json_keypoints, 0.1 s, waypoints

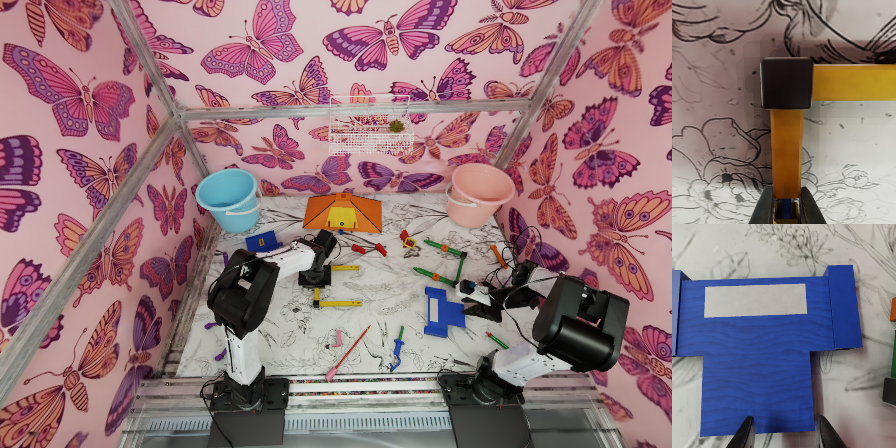R 214 -323 46, 17 55 -82, 97 -26 3, 34. L 314 138 18, 14 0 -99, -1 -100 -1, 14. Camera -118 65 872, 63 0 -78, -2 -100 -2
{"right": {"points": [194.1, -389.1, 143.7, 188.6, -316.1, 44.9, 240.2, -330.0, 46.3]}, "left": {"points": [298.0, 137.2, 137.1, 314.3, 120.8, 18.2, 314.6, 154.6, 18.4]}}

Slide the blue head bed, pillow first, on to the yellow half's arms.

{"right": {"points": [178.3, -388.9, 139.3, 168.9, -309.9, 45.5, 221.0, -322.6, 45.0]}, "left": {"points": [298.0, 138.1, 137.2, 314.4, 128.7, 18.2, 314.6, 148.7, 18.4]}}
